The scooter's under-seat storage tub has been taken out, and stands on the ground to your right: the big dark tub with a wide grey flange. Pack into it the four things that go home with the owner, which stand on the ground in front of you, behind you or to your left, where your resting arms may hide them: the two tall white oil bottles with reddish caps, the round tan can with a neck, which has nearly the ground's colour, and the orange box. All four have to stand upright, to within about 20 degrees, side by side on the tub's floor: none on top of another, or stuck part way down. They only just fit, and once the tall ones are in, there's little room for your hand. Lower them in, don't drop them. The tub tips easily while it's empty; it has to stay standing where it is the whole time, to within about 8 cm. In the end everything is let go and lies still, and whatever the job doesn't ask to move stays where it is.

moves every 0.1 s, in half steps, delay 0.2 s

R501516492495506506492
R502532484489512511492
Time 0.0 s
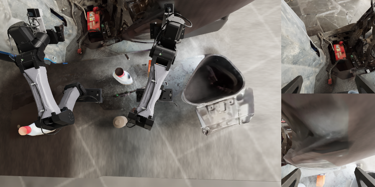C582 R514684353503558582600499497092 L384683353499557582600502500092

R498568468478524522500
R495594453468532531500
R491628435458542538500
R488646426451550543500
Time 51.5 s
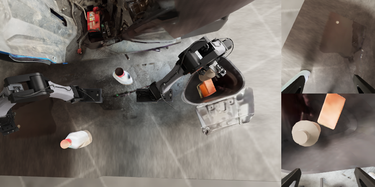C582 R573773323504598479432487428092 L306731241461590481458501591084

R338432474485410508500
R334438474485410508500
R334444474485410506500
R334452476485410506500
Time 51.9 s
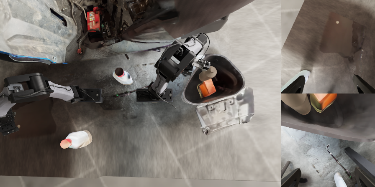C582 R548763320509597476466480408092 L306731241461590481458501591084

R336458476485412504500
R343466481488418501500
R351470484492428499500
R354474488503440494500
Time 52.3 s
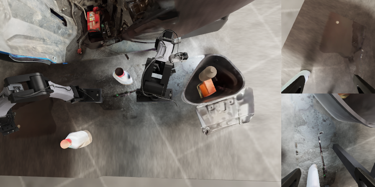C582 R517754320522596482525477406092 L306731241461590481458501591084

R356476494513448493500
R345472503529456495500
R335466514542460499500
R332466514550464499500
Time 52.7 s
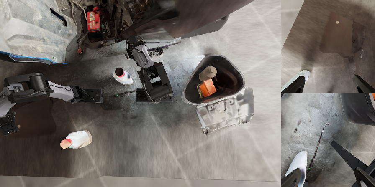C582 R492751319530595496563477425092 L306731241461590481458501591084

R334472512554466500500
R354480510554470504500
R370484510552472506500
R406488510538480506500
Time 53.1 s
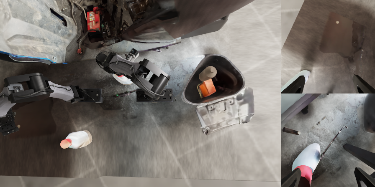C582 R465748318528593525583490445092 L306731241461590481458501591084

R431490508526486505500
R458492512515494506500
R472492513511498505500
R479494512508500505500
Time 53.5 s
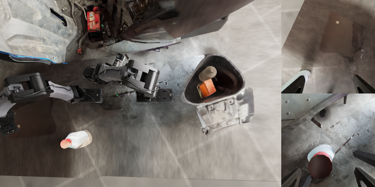C582 R452747317523588542590497456092 L306731241461590481458501591084

R479494510508500503500
R479494508506500503500
R481494508506500503500
R485496506
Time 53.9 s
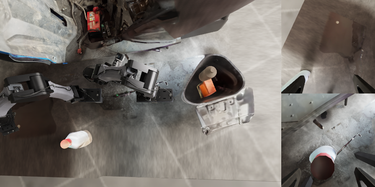C582 R451747318523587544589499455092 L306731241461590481458501591084

R491498505
R496500502
hold
hold
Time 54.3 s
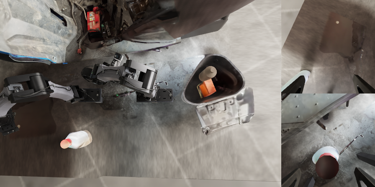C582 R450746319522586546589501455092 L306731241461590481458501591084

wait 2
R492514501499500506500
R486528500499502510500
R488554499499502508500
R498576496
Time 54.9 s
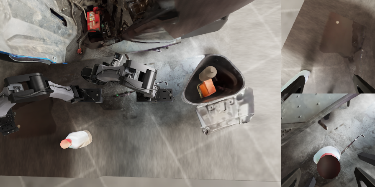C582 R448747319521586547589503455092 L306731241461590481458501591084

R507576493
R505564492
R505544492498500502500
R511536491496500498500
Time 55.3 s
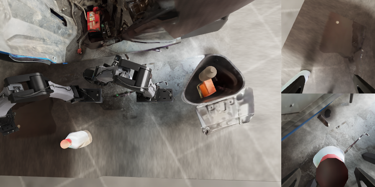C582 R447756319520586547589504455092 L306731241461590481458501591084

R513524491
R515518492496500496500
R517514492
R517514490
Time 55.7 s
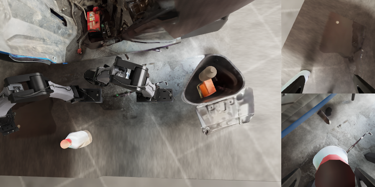C582 R446759319519586547589505455092 L306731241461590481458501591084

R519512490496500496500
R519512490494500495500
R515510492496500496500
R509506495
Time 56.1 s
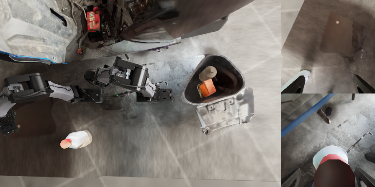C582 R446760319519586547589505455092 L306731241461590481458501591084

R504504496
R502504496
hold
hold
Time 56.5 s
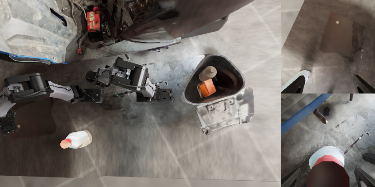C582 R449761318521586547589503455092 L306731241461590481458501591084

hold
hold
hold
R500500500500500500460
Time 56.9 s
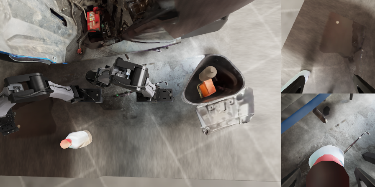C582 R448761318521586546589503455092 L306731241461590481458501591084

R500500500500500500460
R500500500500500500460
R500500500500500500460
R500500500500500500460
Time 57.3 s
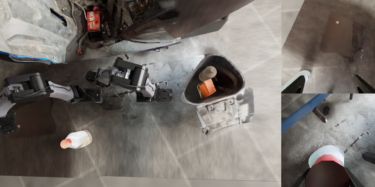C582 R448761318521586546589503455052 L306731241461590481458501591084

R500500500500500500460
R500500500500500500460
hold
hold
